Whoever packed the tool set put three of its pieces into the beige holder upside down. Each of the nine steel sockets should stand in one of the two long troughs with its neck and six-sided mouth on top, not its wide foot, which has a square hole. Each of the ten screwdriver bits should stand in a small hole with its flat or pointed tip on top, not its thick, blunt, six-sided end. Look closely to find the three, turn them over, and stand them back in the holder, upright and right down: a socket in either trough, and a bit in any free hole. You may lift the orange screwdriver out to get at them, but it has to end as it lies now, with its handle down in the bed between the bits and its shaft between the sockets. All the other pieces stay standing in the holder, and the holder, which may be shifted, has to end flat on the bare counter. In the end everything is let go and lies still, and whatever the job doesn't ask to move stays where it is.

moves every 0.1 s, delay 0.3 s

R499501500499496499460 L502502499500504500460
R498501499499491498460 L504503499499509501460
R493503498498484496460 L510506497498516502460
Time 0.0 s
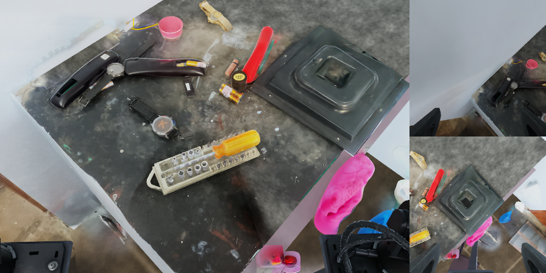C560 R587564347497587549600502503094 L409567340497557582600499504094

R489505496497479495464 L515509496497522502465
R482509492496475494473 L521513494497527502475
R477513489495473494491 L525513493497530502492
R468518485494471494500 L530514491498531502500
R465519481494472494500 L533516489497532501500
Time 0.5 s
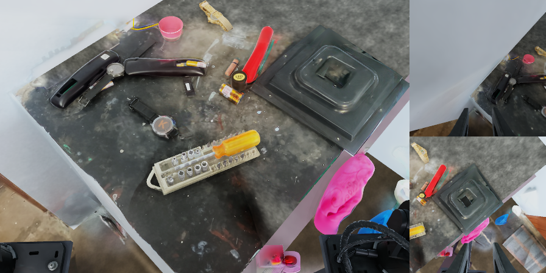C560 R586564347495588548598496517020 L410569339507559580600501491020

R462519478496472494500 L534517488498531501500
R462517476498474494500 L534520486497531500500
R474510481500481495500 L527516488497524499500
R475509486501484495500 L528517487497523499500
R474511488501484495500 L529517487497523499500
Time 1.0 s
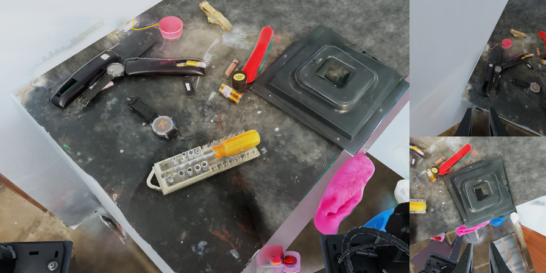C560 R571573342486592536585493552019 L418574337530562573591504459020

R474512488501485495500 L528517487497521498500
R473513488501485495500 L529517486496521498500
R473513489502485495500 L529517486496521498500
R473513489503485495500 L528516486496521497500
R472514489503486495500 L528517485496521497500
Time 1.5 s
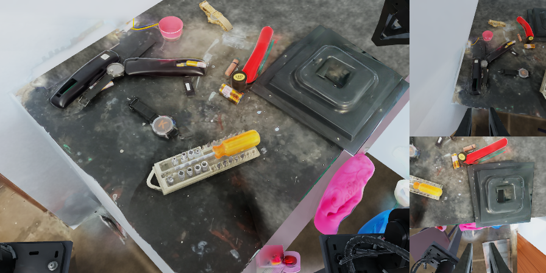C560 R559580336482594529571492570019 L425579335543565563580506440020

R471514489503486495500 L528517484496521497500
R470514490503487496500 L528516484496521497500
R470516490502488496500 L527515484495521497500
R469518491501488496500 L527515484495521497500
R469519491501488495500 L526514483495520496500
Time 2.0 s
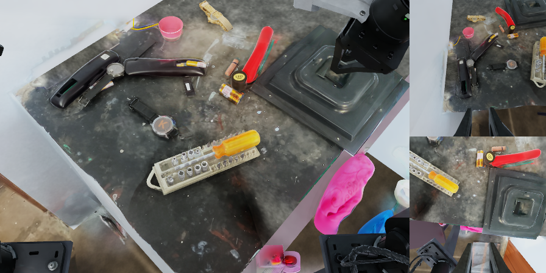C560 R545587329481595523550489586019 L432585333554567551564507424020

R468522492500488495500 L525513482494520496500
R467524492500488495500 L524513482494520496500
R468523492500489495500 L524512482494520496500
R467523492500488495500 L522509482494520496500
R467524491500487495500 L521508482494521496500
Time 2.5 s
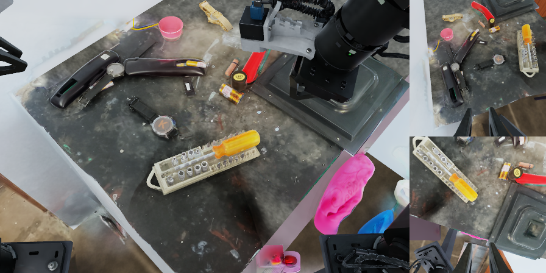C560 R532595323481597518529488595019 L439590331561570536545506411020

R470523492500487495500 L520506483494520496500
R470524491500486495500 L518501485495519496500
R469524491500484495500 L516497486496518497500
R471522492500485495500 L513494487496516497500
R470522492500483495500 L512495486495514497500
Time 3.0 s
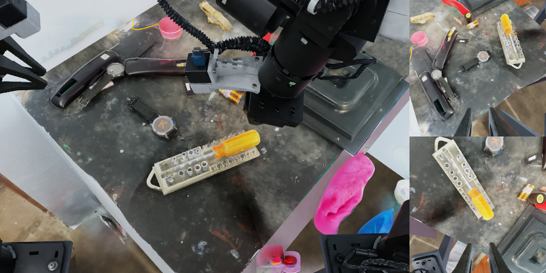C560 R518603318484598512510490599019 L444597329567572519524503403020

R467520492500481496500 L510496486494513497500
R471513494501483498500 L509495486494510497500
R468513494501481498500 L507495487494507497500
R470514494500480498500 L506494487494505497500
R474511495500483498500 L505493488494503497500
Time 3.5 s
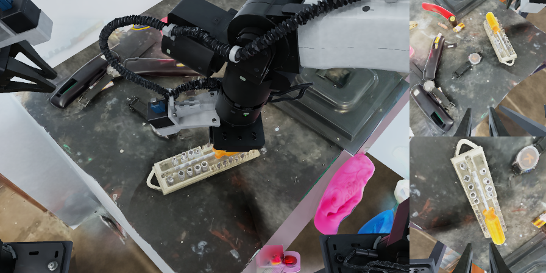C560 R507615313490599506488493599019 L447597329568573508509503400020

R478512495500484497500 L505493488494503497500
R481510495499486498500 L505493489494502497500
R481510495499487498500 L505494489494502497500
R485509496499489498500 L504496490494501497500
R488508496499492499500 L504497492495501497500
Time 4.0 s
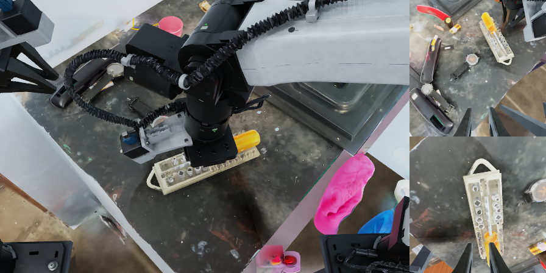C560 R499620311493600504469494595019 L447597328568573506506503400020

R490506496499494500500 L503498495497500498500
R491506496499496500500 L502498498
R491507496499496500500
R491508496499497499500
R492509496499497499500
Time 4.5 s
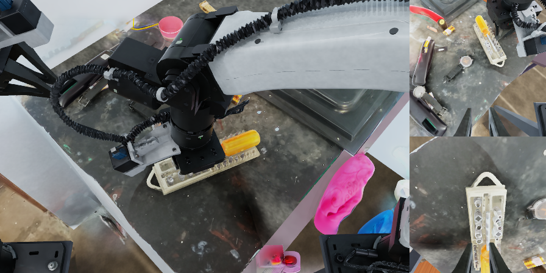C560 R496624310494600503461495592019 L448596325570572501504498400020

R493507496499497499500
R494504497
R496502497
R497501497
R497501497
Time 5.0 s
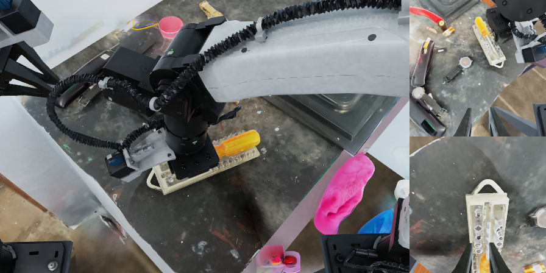C560 R494627309494600503460495591019 L449596325570571501504498400020

R497501497
R498500498
hold
hold
hold
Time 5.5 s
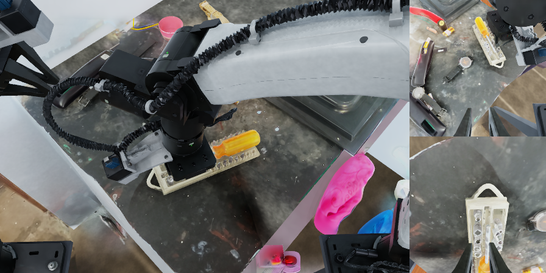C560 R493627309494600503458495591019 L449596325570571501504498400020

hold
hold
hold
hold
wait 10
R500502499
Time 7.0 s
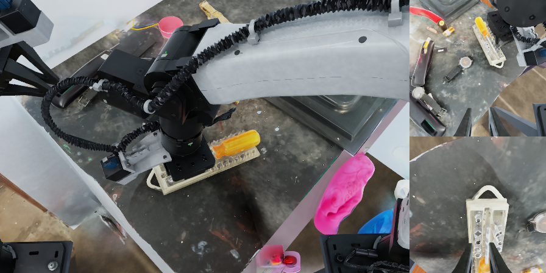C560 R493627308494600502458496591019 L449596325570571501504497400020

R499503497500499499500
R499505498
R498507499499500498500
R499508500
R499508501499500498500
R500509500
R499509501499500498500
R500509501499501498500
R500509502499501498500
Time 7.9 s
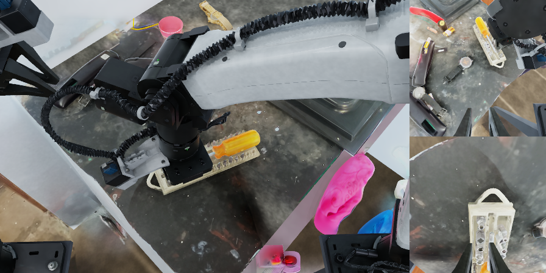C560 R492630308497600501457498590019 L449596325570571502504498400020

R501507502
R501504502
R500502502
R500501502
R500501502
